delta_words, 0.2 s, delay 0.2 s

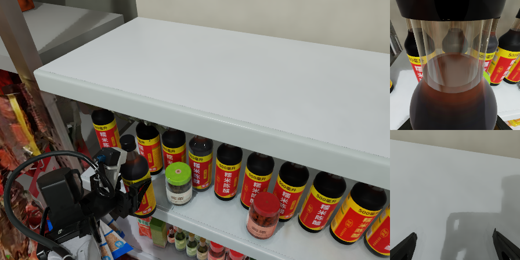R 375 219 349, 14 52 84, 99 -1 -16, 92. L -140 487 410, 53 23 82, 85 -4 -53, 64. Camera 638, 0 64 77, 100 0 0

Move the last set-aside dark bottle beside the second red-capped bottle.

R right 0 tipaway 0 L left 32 up 35 away 46 tipaway 6 ccw 1 tipleft 2 close 41
